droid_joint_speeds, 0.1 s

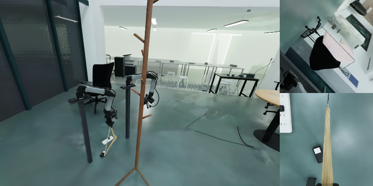R joints 77 199 92 29 -4 -18, 57 -15 420, -2 21 -98, 100 8 0, 12. L joints 32 166 71 -37 65 1, 270 298 703, 24 -92 -32, 71 -6 70, 59. Camera 1148 -680 1417, -63 67 -38, 71 70 5

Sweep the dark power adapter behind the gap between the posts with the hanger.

[0.13, 0.00, -0.01, -0.01, 0.03, 0.10, 1.00, 0.00, 0.00, 0.00, 0.00, 0.00, 0.00, 0.35]
